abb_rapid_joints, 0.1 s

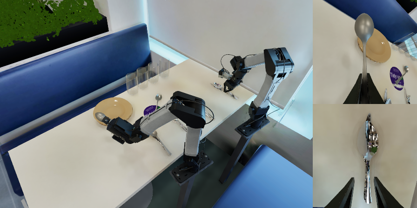R joints -23 91 48 -35 -8 -30, 282 -325 39, 25 4 -97, 13 -99 -1, 45. L joints 47 93 45 2 38 0, 339 439 102, 82 -2 -58, 29 -85 44, 12. Camera -283 630 901, 59 -40 -71, -56 -83 0
T_ROB_R: MoveAbsJ [-23.4,90.8,48.0,-34.7,-8.3,-29.9], vmax, fine, tool0;
T_ROB_R: g_MoveTo 44.6;
T_ROB_L: MoveAbsJ [46.9,93.2,44.8,1.6,37.7,-0.1], vmax, fine, tool0;
T_ROB_L: g_MoveTo 12.0;

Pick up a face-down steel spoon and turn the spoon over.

T_ROB_R: MoveAbsJ [-23.2,87.3,53.8,-39.3,-9.5,-28.4], vmax, fine, tool0;
T_ROB_R: g_MoveTo 44.5;
T_ROB_L: MoveAbsJ [43.3,93.3,43.3,5.1,40.8,-7.1], vmax, fine, tool0;
T_ROB_L: g_MoveTo 0.0;
